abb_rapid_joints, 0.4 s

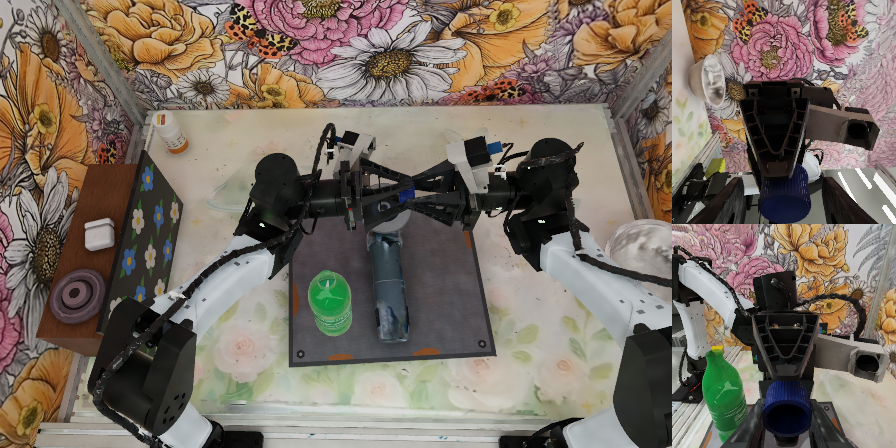R joints 15 96 65 36 -77 6, 347 -43 309, -3 100 1, 100 3 -2, 32. L joints -26 100 67 40 61 -97, 346 -30 311, 4 -100 6, 2 6 100, 56. Camera -2 34 910, 44 5 -89, 2 -100 -5
T_ROB_R: MoveAbsJ [15.2,96.4,65.0,36.5,-77.0,6.2], vmax, fine, tool0;
T_ROB_R: g_MoveTo 31.7;
T_ROB_L: MoveAbsJ [-26.2,99.7,67.1,40.3,61.2,-97.2], vmax, fine, tool0;
T_ROB_L: g_MoveTo 56.1;

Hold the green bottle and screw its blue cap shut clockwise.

T_ROB_R: MoveAbsJ [15.2,96.2,65.1,36.1,-76.9,6.0], vmax, fine, tool0;
T_ROB_R: g_MoveTo 0.0;
T_ROB_L: MoveAbsJ [-26.2,99.8,67.1,40.1,61.1,-97.3], vmax, fine, tool0;
T_ROB_L: g_MoveTo 0.0;
